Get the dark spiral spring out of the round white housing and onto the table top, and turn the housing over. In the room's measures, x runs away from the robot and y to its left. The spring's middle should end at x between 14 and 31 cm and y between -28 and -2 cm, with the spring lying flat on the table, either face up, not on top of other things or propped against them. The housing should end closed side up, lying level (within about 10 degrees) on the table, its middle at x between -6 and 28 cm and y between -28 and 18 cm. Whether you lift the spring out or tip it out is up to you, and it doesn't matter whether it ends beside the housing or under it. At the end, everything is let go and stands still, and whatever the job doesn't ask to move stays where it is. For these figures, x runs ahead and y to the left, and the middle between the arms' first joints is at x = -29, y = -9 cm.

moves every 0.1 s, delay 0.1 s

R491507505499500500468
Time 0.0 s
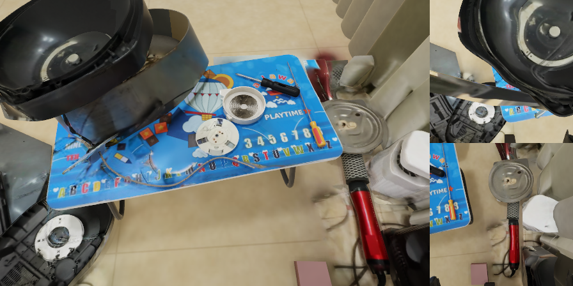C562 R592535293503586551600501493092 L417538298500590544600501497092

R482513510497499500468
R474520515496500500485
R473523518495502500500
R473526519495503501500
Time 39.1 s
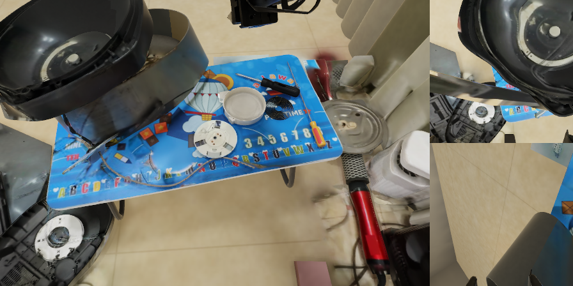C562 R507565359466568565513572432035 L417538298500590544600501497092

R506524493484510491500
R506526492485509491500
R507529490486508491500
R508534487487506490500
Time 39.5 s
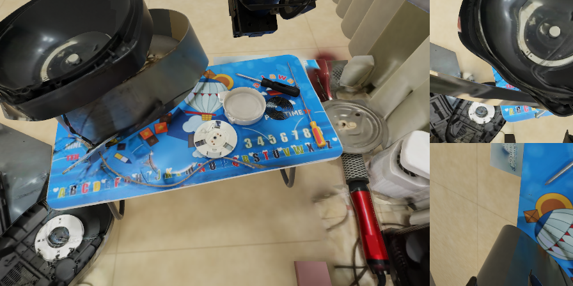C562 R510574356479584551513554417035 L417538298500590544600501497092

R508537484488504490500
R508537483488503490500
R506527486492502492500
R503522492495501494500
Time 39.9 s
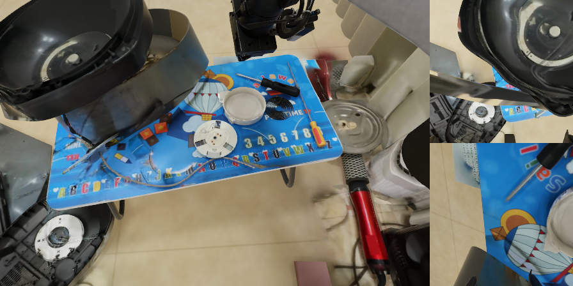C562 R513586351487592538513539409035 L417538298500590544600501497092

R501518494497501494500
R501523494496500494500
R501526493495500494500
R501523493496500494500
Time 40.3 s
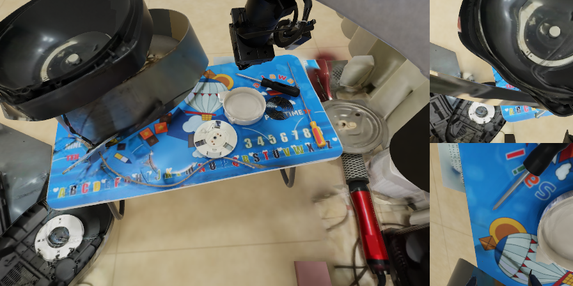C562 R513591351489593534513536407035 L417538298500590544600501497092

R501518493496500494500
R501512493497500495500
R501511494498500495500
R500509495499500496500
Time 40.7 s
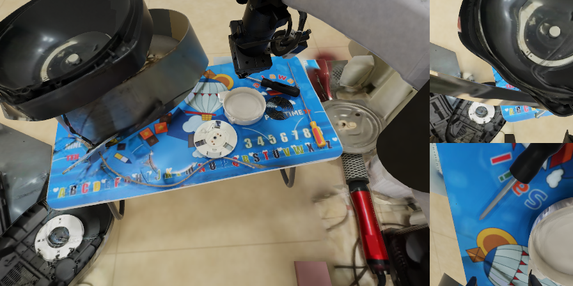C562 R514597350491595531514532406035 L417538298500590544600501497092

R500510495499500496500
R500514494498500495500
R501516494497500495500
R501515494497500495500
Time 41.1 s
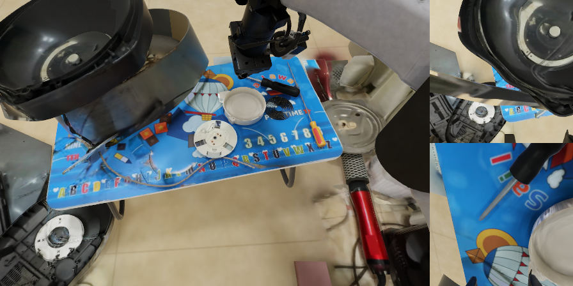C562 R514598350492595530514531406035 L417538298500590544600501497092

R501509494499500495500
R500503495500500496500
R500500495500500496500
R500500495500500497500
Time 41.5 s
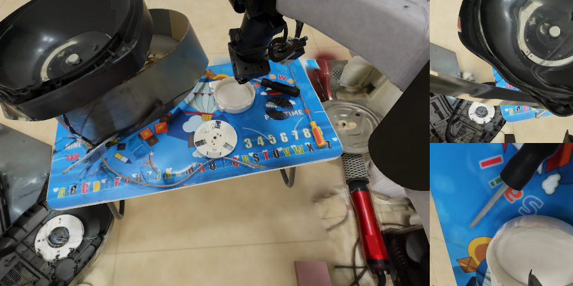C562 R514601350493596528514529405035 L417538298500590544600501497092

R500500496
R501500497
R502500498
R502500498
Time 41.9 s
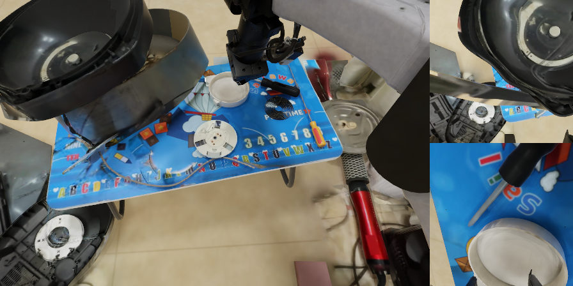C562 R513601349495596529515529406035 L417538298500590544600501497092

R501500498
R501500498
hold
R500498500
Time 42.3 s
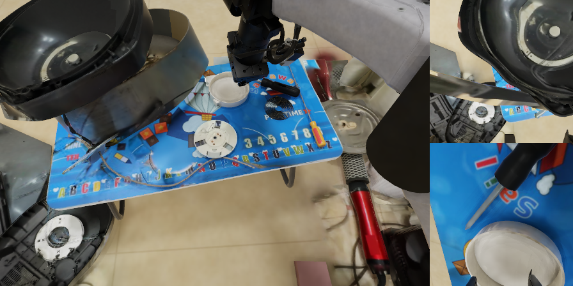C562 R514602349496596528515528405035 L417538298500590544600501497092

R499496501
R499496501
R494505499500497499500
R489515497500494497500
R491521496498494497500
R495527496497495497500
